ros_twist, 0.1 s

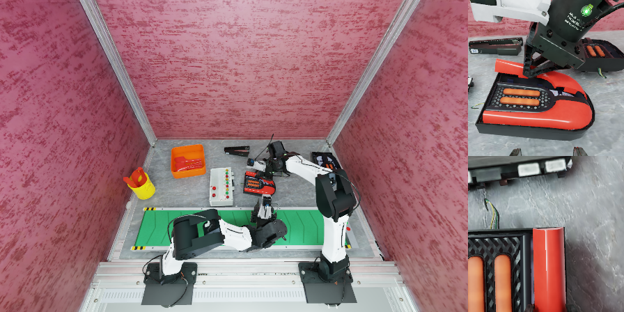R 432 -65 77, 23 51 -83, 97 -18 17, 19. L 256 -70 121, 97 -10 -21, -11 -99 0, 34. Camera -120 67 892, 64 -1 -77, -1 -100 1

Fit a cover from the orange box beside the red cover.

right_twist: {linear: {x: -0.002, y: -0.010, z: -0.013}, angular: {x: 0.00, y: 0.00, z: 0.00}}
right_gripper: {position: 0.006}
left_twist: {linear: {x: 0.000, y: 0.000, z: 0.000}, angular: {x: 0.00, y: 0.00, z: 0.00}}
left_gripper: {position: 0.034}
